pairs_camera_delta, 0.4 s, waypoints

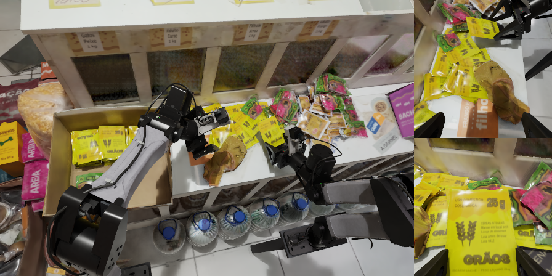R 244 11 873, -45 -59 67, 89 -36 28, 75. L 13 -9 740, 63 11 77, 26 90 -34, 91. Camera 815, 11 -45 -89

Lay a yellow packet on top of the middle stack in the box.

R: position x=-37 y=+26 z=-26 rotation rx=-2.2 ry=-6.5 rz=-26.3 grip=-5 | L: position x=+1 y=+0 z=-1 rotation rx=+0.5 ry=+0.2 rz=+0.8 grip=+1
